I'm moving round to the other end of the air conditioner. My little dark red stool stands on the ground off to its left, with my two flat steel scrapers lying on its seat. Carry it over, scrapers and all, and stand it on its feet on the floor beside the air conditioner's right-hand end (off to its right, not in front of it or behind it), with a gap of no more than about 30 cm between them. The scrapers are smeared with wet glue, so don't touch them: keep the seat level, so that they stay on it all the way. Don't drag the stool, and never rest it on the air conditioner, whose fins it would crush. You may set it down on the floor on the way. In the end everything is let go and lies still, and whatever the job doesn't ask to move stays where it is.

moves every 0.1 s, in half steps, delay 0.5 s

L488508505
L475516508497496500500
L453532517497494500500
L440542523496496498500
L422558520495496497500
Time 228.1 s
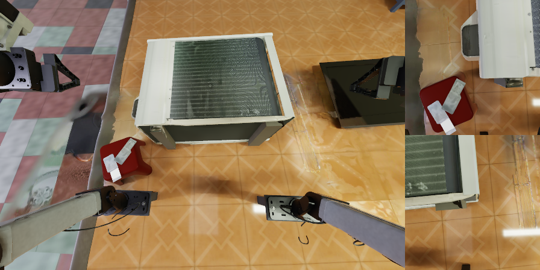C569 R593566303501589545600501494092 L414566310500588547600501499092

L414568520493498495500
L406576511493498495500
L403578505495500494500
L401580493496500493500
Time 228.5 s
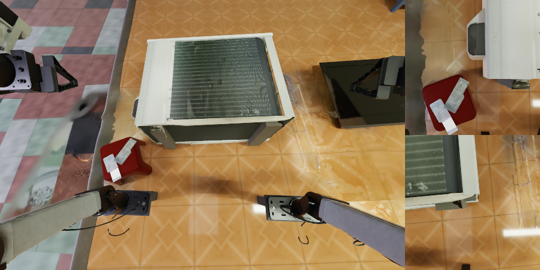C569 R593566303501589545600501494092 L408569311497589545600501504092

L403580486498502491500
L408584477501502492500
L411584471502504490500
L419584462502504490500
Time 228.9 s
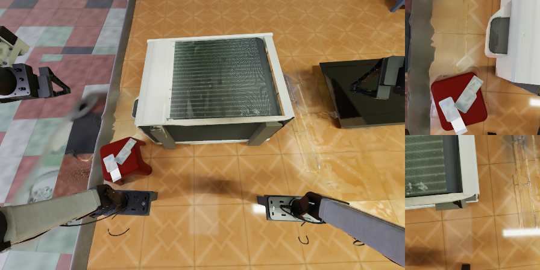C569 R593566303501589545600501494092 L392581313496591540599499513092

L421584458505504490500
L427586450508502491500
L430586444511502491500
L438588438511502491500
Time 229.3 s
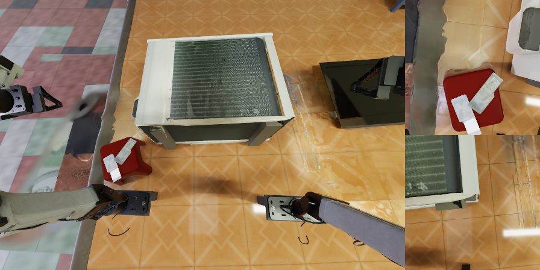C569 R593566303501589545600501494092 L373596309497593537598495519092

L442588434512504492500
L451588429515504493500
L457588426516504494500
L467588423519502494500
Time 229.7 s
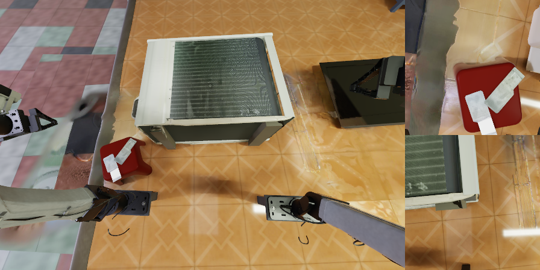C569 R593566303501589545600501494092 L358611299500593537596491525092

L471588421520502496500
L480588419523502499500
L486588417525500502500
L500588418527500503500
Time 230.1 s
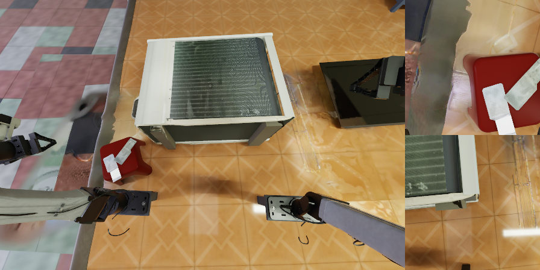C569 R593566303501589545600501494092 L347627286502592540594485529092

L507588420528500505500
L519588425528500508500
L528588428530498511500
L543588433532496512500
